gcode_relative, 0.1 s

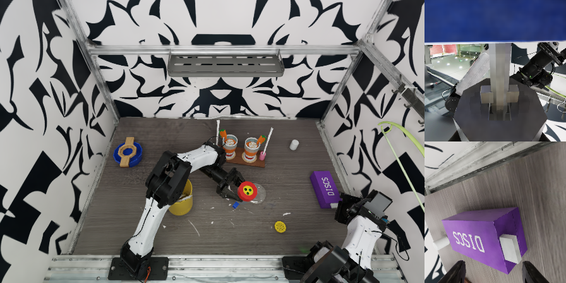R 198 -445 89, 61 -20 -76, -73 24 -64, 51. L 210 -67 153, -63 -77 -7, 77 -63 1, 48. Camera -151 59 883, 64 -1 -77, -1 -100 1

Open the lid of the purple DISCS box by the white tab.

T1 G91 G1 X0.0 Y0.0 Z0.0 A0.0 B0.0 C0.0 S52.2
T2 G91 G1 X-0.2 Y-0.4 Z0.0 A0.0 B0.0 C0.0 S5.1
